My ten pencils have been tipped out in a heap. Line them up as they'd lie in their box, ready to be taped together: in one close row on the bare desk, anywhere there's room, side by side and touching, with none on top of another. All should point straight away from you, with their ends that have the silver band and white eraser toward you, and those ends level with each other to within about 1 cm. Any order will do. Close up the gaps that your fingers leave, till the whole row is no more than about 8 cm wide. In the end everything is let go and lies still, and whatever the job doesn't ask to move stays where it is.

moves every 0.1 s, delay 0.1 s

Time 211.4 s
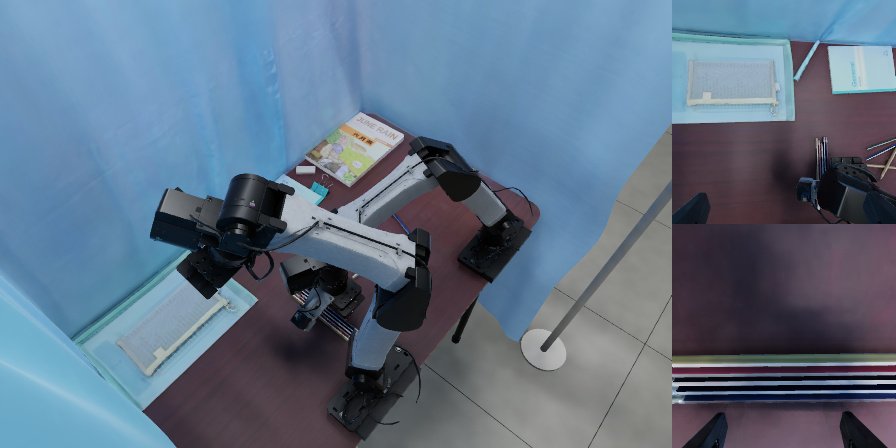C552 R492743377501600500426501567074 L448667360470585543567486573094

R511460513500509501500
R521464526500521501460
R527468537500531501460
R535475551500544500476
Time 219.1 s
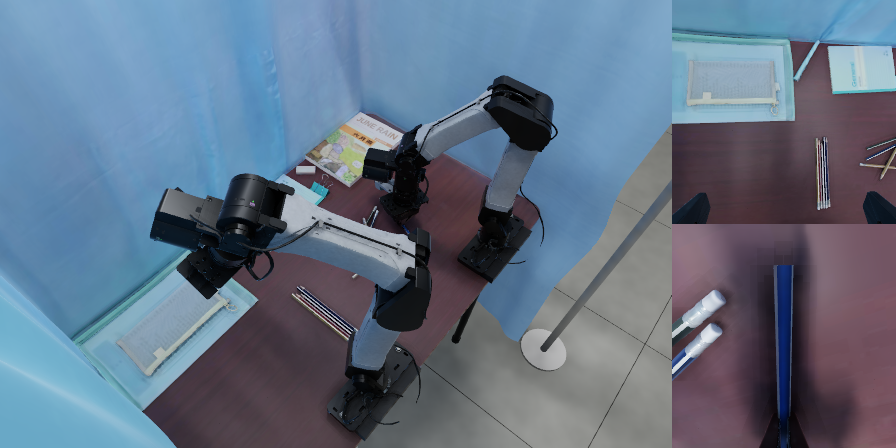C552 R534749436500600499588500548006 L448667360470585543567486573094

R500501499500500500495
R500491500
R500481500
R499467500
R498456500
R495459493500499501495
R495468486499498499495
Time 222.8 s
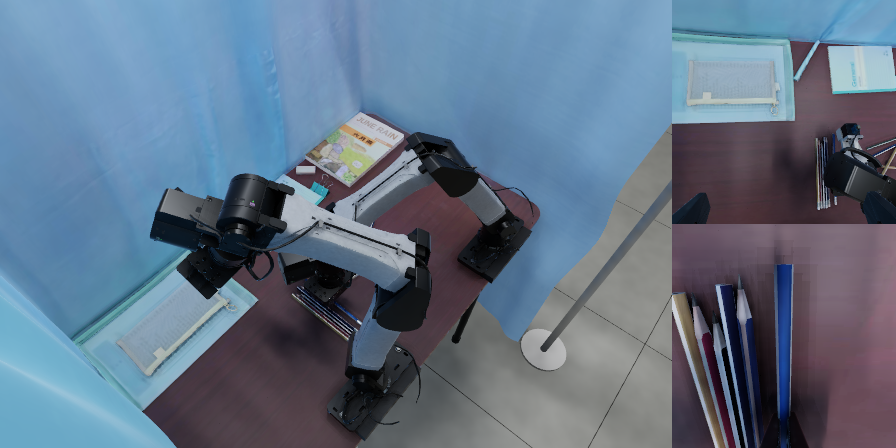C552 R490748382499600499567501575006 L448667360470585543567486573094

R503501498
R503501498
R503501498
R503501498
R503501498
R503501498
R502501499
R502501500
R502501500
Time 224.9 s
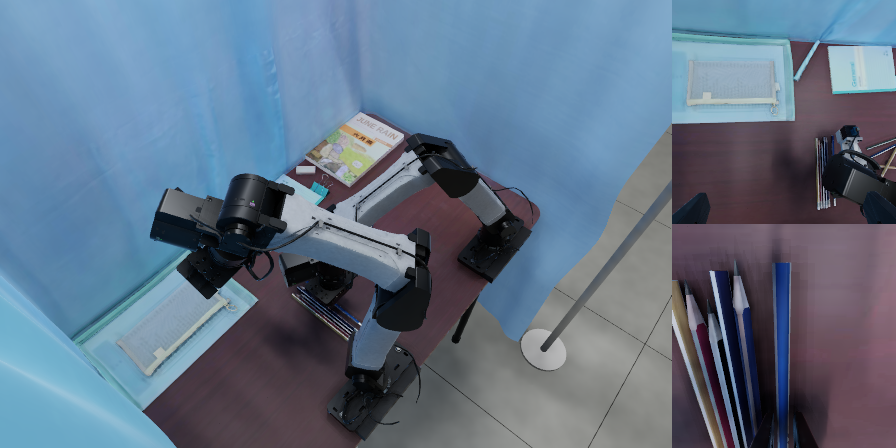C552 R492748381501600499567501575013 L448667360470585543567486573094

R498498500
R498498500
R498498500
R497488500
R498478500
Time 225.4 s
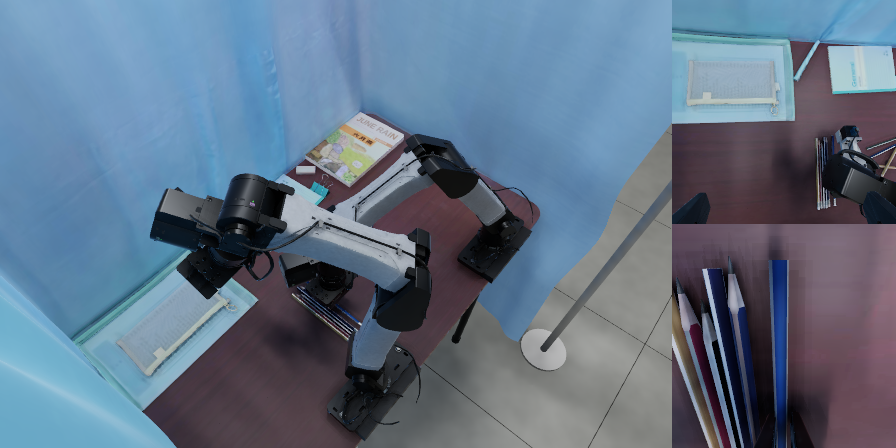C552 R492748381501600499567500575011 L448667360470585543567486573094

R497464500
R495454500
R497453501499496503500
R500456504499492504500
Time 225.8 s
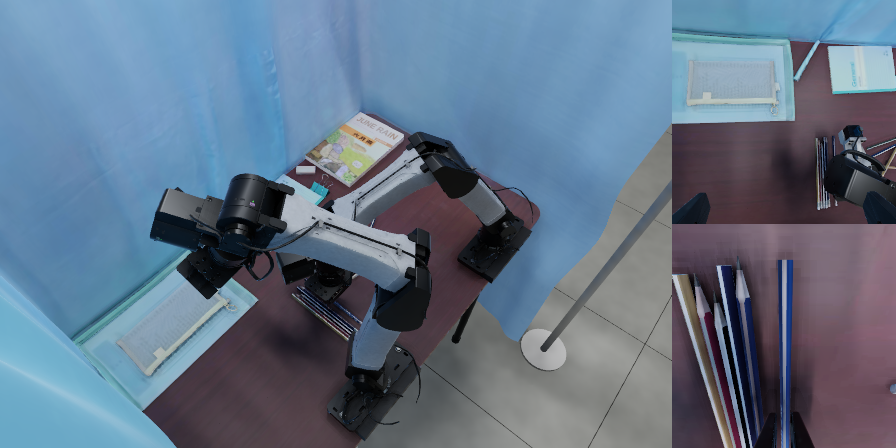C552 R492743381503600500567498575011 L448667360470585543567486573094

R505461510499481504513
R507464514499472504513
R510468520499460504508
R514473525499452503500
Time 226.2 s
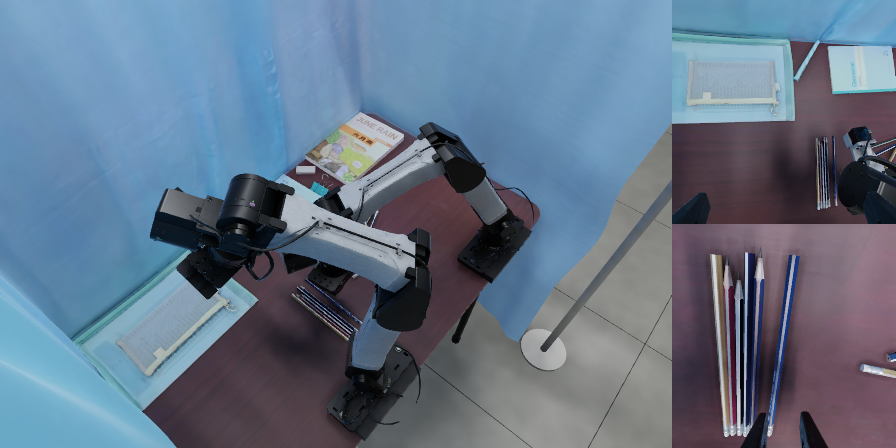C552 R494735382503600500552499585023 L448667360470585543567486573094

R517477530499443503500
R517479531499436504500
R518481532498429504500
R517483532498425505500
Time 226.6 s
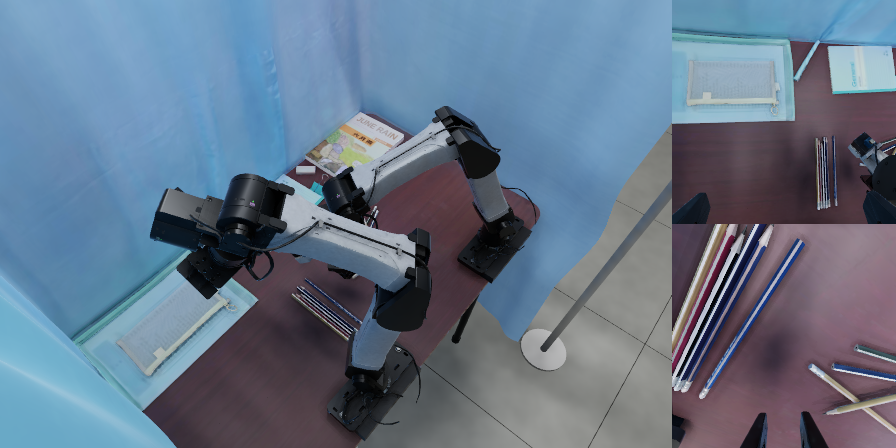C552 R501731392505600500504500600023 L448667360470585543567486573094

R515486532498422506500
R515488532497421506500
R512491531497422507500
R511492530497423507500
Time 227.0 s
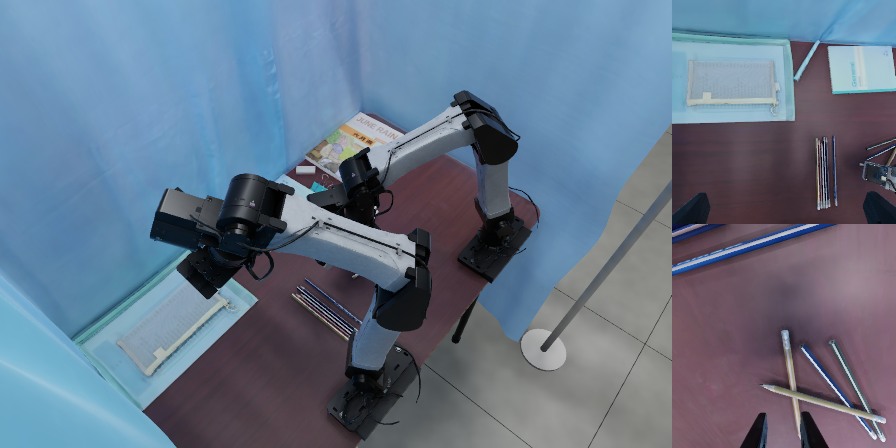C552 R509730402506600500438504578023 L448667360470585543567486573094

R510495527498427507500
R508497525498431507500
R506500521498440507500
R504502519498447506500
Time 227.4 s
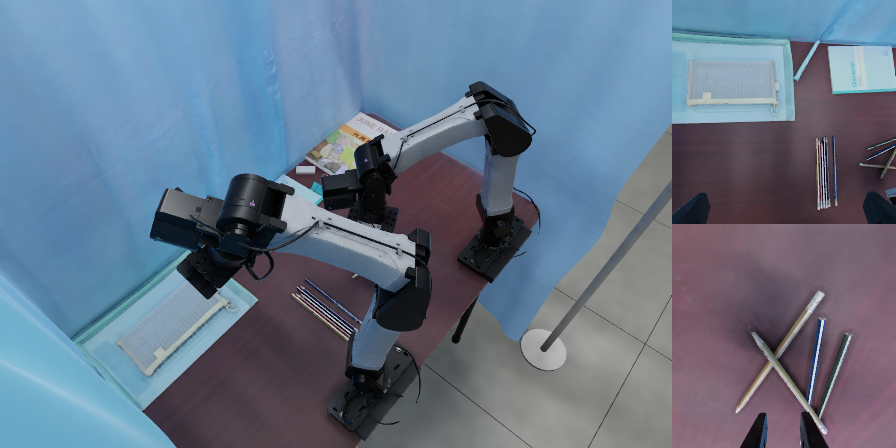C552 R515731411506600501403505523023 L448667360470585543567486573094

R501504514499459506500
R498505510499468506500
R495501506499480507500
R493496504499488507500
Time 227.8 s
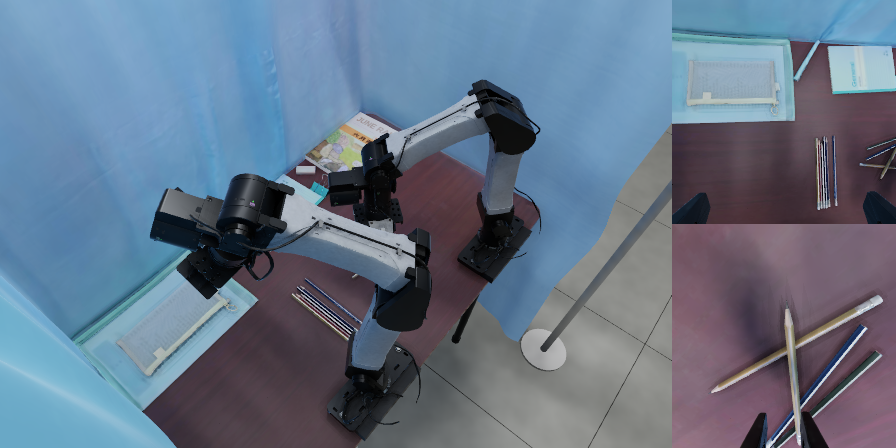C552 R518735415506600500402506483023 L448667360470585543567486573094

R492493503499493506500
R493492503500496506500
R495492502500498505500
R495492502500499505500
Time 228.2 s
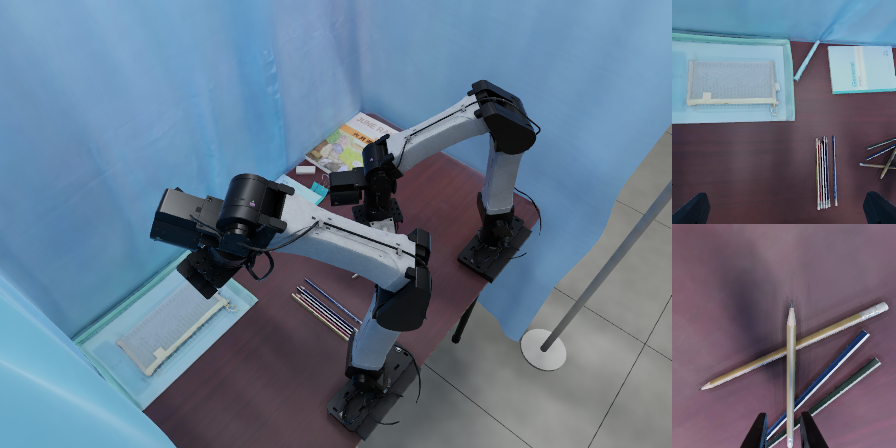C552 R517736416504600500403504478023 L448667360470585543567486573094

R496492502500499504500
R496492503500499504500
R496492503500499504500
R496492502500499504500
R496492502500499504500
R496492502500499504500
R496492502500499504500
R496492503500499504500
R496492503500499504500
R496493502499500504500
R497494502499500504500
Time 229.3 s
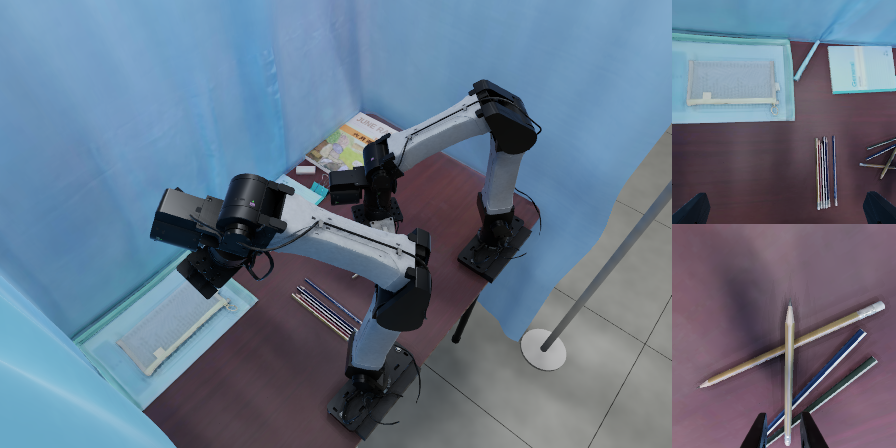C552 R517735416503600501403503477023 L448667360470585543567486573094

R497494502500500503500
R497494501500500503500
R497495501
R498495501
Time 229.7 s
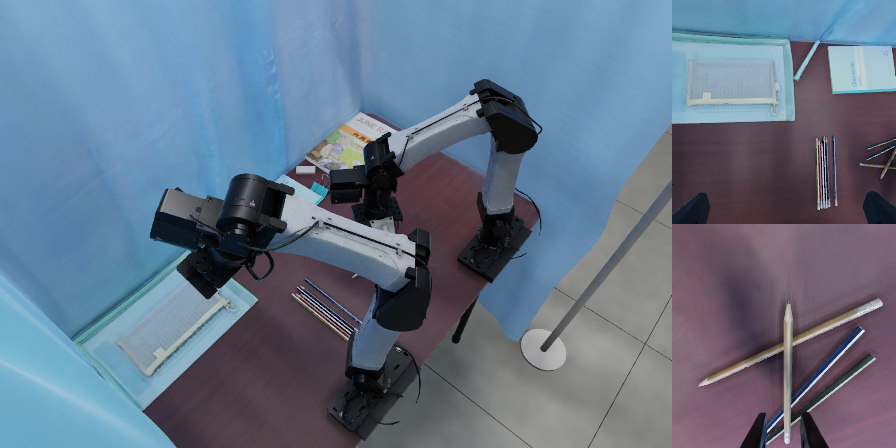C552 R517735416502600501403502477023 L448667360470585543567486573094

R498495501
R497495501
R497495502
R497495502
R497505502
R497514501
R497524501
R496528501
R494527502
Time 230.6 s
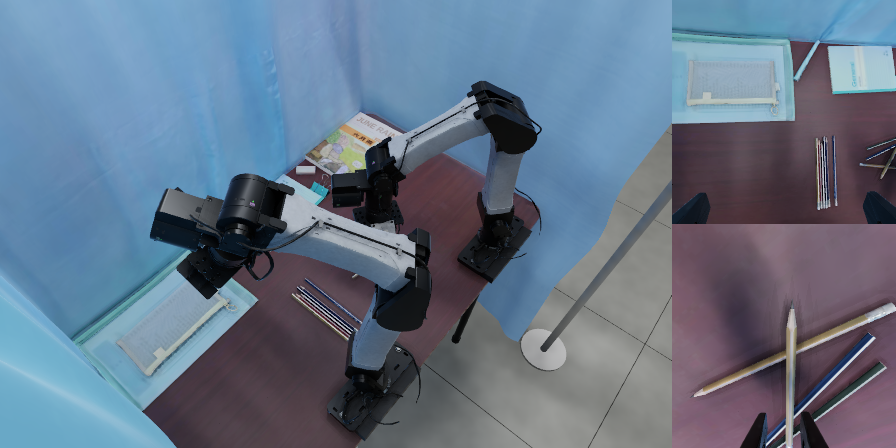C552 R517739416502600500403502477023 L448667360470585543567486573094

R493523501
R492518501500500503500
R493515501500500503500
R494509502
